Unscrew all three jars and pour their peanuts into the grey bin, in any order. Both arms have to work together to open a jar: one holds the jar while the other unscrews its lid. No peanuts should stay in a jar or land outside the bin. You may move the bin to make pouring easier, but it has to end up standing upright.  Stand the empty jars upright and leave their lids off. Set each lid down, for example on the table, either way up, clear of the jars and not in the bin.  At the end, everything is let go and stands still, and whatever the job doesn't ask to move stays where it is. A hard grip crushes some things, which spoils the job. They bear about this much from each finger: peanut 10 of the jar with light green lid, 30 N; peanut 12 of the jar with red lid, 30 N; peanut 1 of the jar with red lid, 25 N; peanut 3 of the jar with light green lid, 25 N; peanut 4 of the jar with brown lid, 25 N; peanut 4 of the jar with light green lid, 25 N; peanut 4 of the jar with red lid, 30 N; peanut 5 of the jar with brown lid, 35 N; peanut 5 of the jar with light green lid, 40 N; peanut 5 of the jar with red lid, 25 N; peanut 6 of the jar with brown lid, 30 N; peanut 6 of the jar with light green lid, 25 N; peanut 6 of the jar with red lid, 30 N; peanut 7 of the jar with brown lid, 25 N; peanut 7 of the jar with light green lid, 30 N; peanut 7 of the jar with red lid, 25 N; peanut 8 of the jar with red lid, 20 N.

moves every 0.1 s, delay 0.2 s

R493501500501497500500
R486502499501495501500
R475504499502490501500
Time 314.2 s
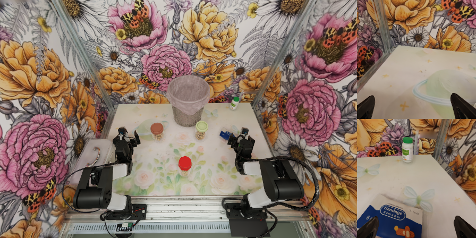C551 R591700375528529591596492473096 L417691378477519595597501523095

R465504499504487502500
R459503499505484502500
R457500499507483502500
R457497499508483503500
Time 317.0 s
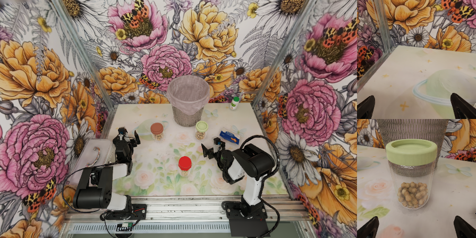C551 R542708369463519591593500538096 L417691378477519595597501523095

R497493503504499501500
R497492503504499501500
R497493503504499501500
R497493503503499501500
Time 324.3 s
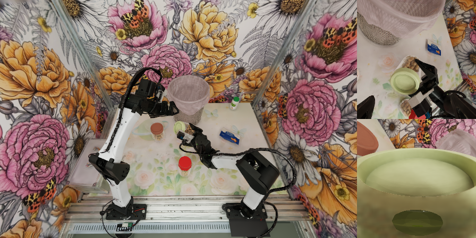C551 R507685379459519589554426540081 L486642375558573537581451468095

R499437502515501514490 L504499497
R499437502515501514490 L504499497
R499437502515501514490 L504499497
R499436502515501514490 L504499497
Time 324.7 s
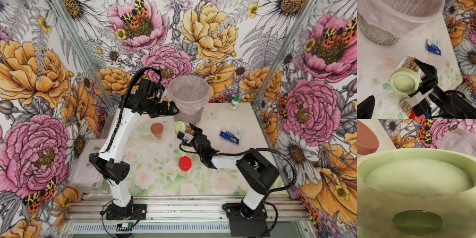C551 R507685379459520589553426541081 L487642375558573537581451468095

R499436502515501514490 L504499497
R499437502515501514490 L504499497
R499436502515501514490 L503499498
R499437502515501514490 L502499499
R499437502515501514490
R499437502515501514490
R499437502515501514490
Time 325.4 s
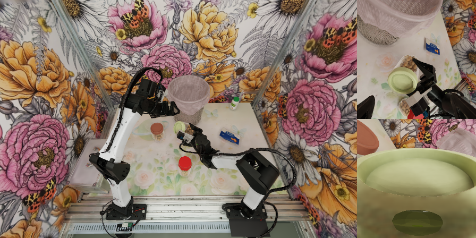C551 R507685379459520589553426541081 L487642375559572536581451467095

R499437502515501514490
R499440501514501513490
R499451501512501511490
R499469500509501508490
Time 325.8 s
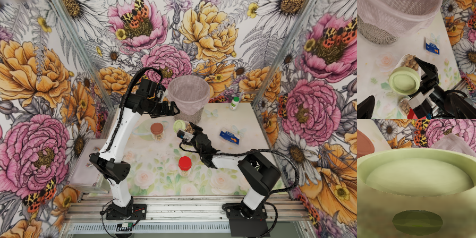C551 R507677380459513590557426536081 L488642375559572536580450467095

R499485500505500505490
R499492500504500504490
R500492500503500503490
R500492500503500503490
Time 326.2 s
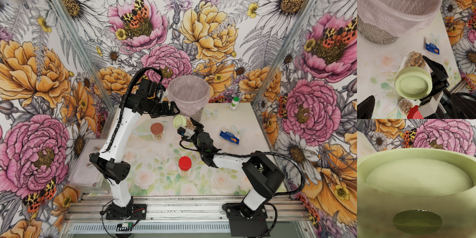C551 R507671380460507591560427532081 L488642375559572535580450467095

R499492500503500503490
R499493500503500503490
R500492500503500503490
R499492500503500503490
R499492500503500503490
R499493500503500503490
R499492500503500503490
R499492500503500503490
R499492500503500503490
R499492500503500503490
R499492500503499503490
R499492500503499503490
R499493500503499503490
R499495500503499503490
R499495499502499502490
R499497499
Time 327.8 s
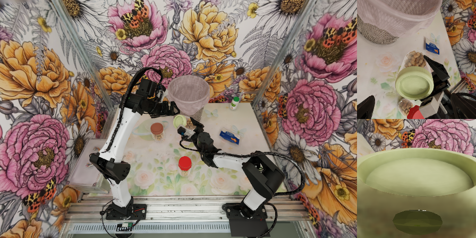C551 R507670380459505591561427531081 L488642375559572535580450467095

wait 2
L505506502
L510512504
L517521504501501500500
L522525503
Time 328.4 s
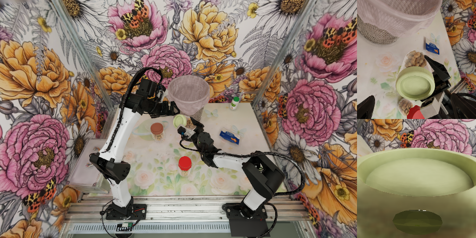C551 R507670380459504591562427531080 L488643375559573535580450468095

L520523500504501500500
L516514497508500499500
R500502500 L508503494510499499500
R500502500 L503498493510499499500
